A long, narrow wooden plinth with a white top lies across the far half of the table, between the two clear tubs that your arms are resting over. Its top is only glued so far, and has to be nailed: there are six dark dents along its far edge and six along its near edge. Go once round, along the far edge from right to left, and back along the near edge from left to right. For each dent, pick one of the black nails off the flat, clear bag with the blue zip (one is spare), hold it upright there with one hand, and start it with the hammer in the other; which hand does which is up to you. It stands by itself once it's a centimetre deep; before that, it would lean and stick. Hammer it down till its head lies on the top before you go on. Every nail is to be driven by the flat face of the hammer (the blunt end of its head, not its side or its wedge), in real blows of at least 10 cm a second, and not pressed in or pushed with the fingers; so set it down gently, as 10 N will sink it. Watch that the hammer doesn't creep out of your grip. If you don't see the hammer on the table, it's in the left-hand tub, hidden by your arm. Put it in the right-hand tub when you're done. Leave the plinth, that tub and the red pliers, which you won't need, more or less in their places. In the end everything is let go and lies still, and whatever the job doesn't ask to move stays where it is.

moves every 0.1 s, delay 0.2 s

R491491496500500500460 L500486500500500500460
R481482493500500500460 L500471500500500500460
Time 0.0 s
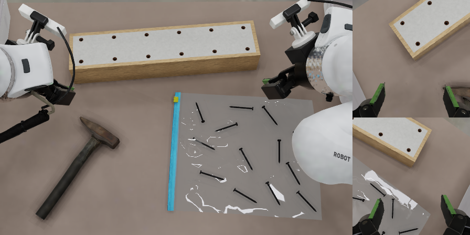C564 R552689372481584550580484557087e598582246 L440693371518586547584511447087e393582247

R458483483494505503461 L499458499491491496460
R444491477489509506471 L498457497482481493470
R434497475486512507480 L499462500476478487479
R436498477486515507489 L499467501475477482488
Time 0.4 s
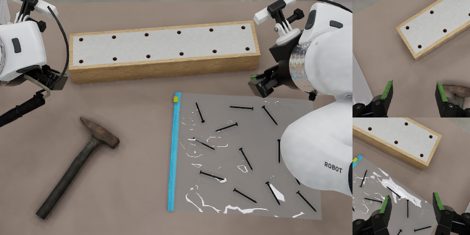C564 R536683366480587545584492553056e596582244 L439679370517590539591500459057e390582243

R438499477485517504500 L496476501477480475500
R436499477485519503500 L496475501480482472500
R437499478486521500500 L495475500486485467500
R438499479488523498500 L492476500491486465500
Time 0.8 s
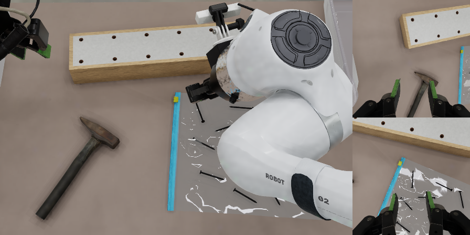C564 R509683355482594530595509530045e589582250 L437667371539591516592461496045e388582244

R437500479491524496500 L489479501498487462500
R436501479493525495500 L489480500502488462500
R436503479496525495500 L488479501508488462500
R436504479498524494500 L486478502513489464500
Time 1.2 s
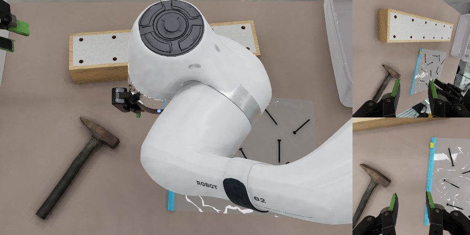C564 R483683345493598520600508494045e579586266 L433658371577560522558420516045e382583242

R438509480501523494500 L486479501515490469500
R439513480503522494500 L486482501515491475500
R457527488504518496500 L491486502511493484500
R476535495504514497500 L494490501508495490500
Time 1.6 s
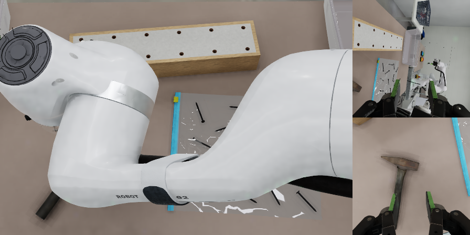C564 R457688335507598519592501461045e565596282 L426649372590515541515401505045e375585238

R494530503503507499500 L498495500504498496500
R497519503 L499497500
R499505501
hold
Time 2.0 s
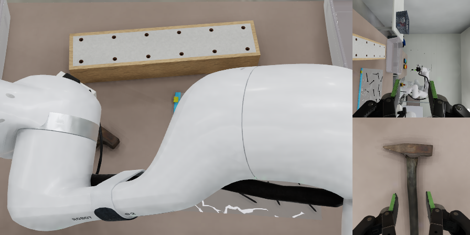C564 R450700334513597521587500450045e554605287 L425647372589505546506400498045e373586237

hold
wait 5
R501511500
R502522500
R501530500
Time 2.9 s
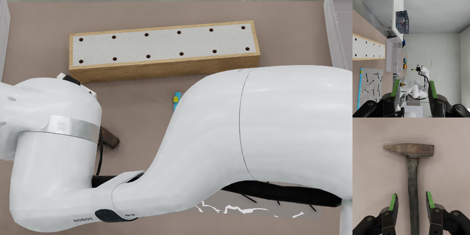C564 R451701334513597522587500450045e553606287 L425647372589505546506400498045e372586237

R499528501
R499518500
R499513500
R499507500
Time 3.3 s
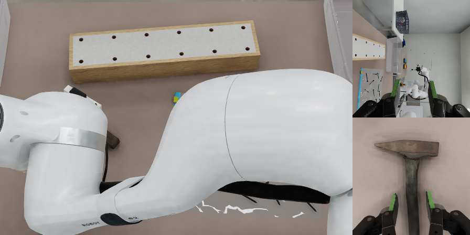C564 R451712334513597522587500450045e552608289 L425647372589505546506400498045e372586237

R499505500
R500502500500500500460
R500501500500500500460
R500501500500500500460
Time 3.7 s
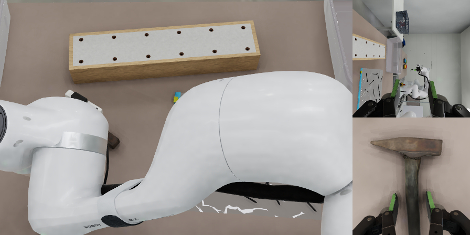C564 R451714334513597522587500450038e551609289 L425647372589505546506400498045e372586237

R500501500500500500467
R500501500500500500476
R500501500500500500478
R500501500500500500478
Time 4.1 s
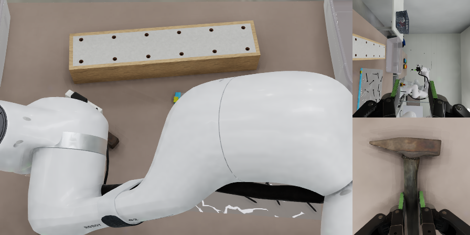C564 R451714334513597522587500450022e552608288 L425647372589505546506400498045e372586237

R500501500500500500478
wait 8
R500485500
R500469500
R500441500
R501424499
R503422498495498499490
R503427499491496499490
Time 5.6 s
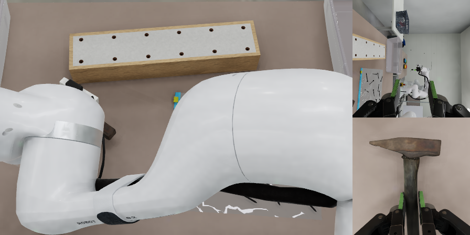C564 R451692335512597522587500451022e554604286 L425647372589505546506400498045e372586237

R505434501480489504490
R507436502472483509490
R514445506471483516490
R517452509476484520490
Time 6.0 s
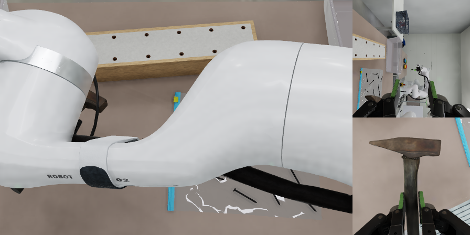C564 R452669335504600499593495464022e560601286 L425647372589505546506400498045e372586237

R522466508483486527490 L515502497
R529473512488489530490 L530505494501500500500
R535484515496493534490 L552509489502499500500
R533489514501495535490 L562511487503498499500
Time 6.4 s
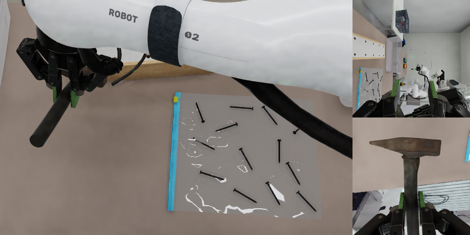C564 R463654343467590470594529483022e575594284 L433648370589504545506400497045e372586237

R531495514509500535490 L567511486
R519497506507501521490 L539507494
R517497507509503521490 L537505496
R507493504507501515490 L520502499
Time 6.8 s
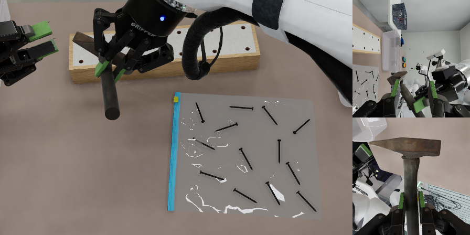C564 R475654349437574477578561487022e585585270 L455651365589503546506400495045e373585238

R525499516515507520490 L545508496499500501500
R514498507512504512490 L525505503
R519499512516508518490 L543506502498500500500
R512496507511504513490 L524504503
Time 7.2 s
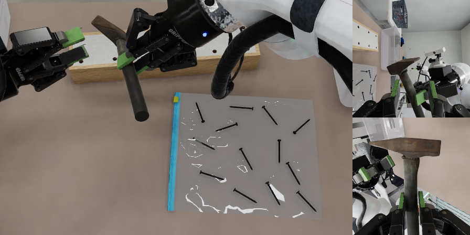C564 R483655354420560494560580496022e586583257 L469653364589503546506400496045e377584243

R523498516516510515490 L533504508
R525500515519510513490 L533503517499500501500
R523499515518511511490 L534503517
R515499507511506507490 L525504513
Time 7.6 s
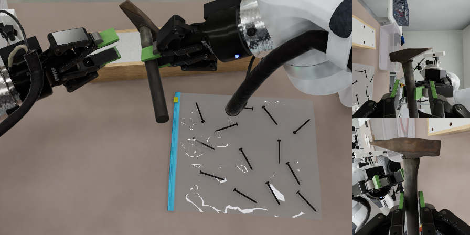C564 R492657361412546515547588507022e586582250 L480654366589504546506400497045e383583249

R501491505505502504490 L504500507
R498490502502501502490
R497492498
R497491499
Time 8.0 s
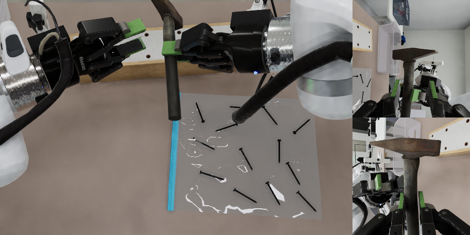C564 R496659363412540524544589511022e586583246 L486654370589505545506400498045e388582254

R497491499
R497492500
R497494499
R499497500
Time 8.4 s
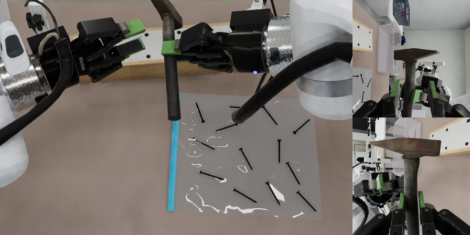C564 R496657362411540524543589512022e586583246 L486655370589505546506400498045e388582254

hold
hold
hold
hold
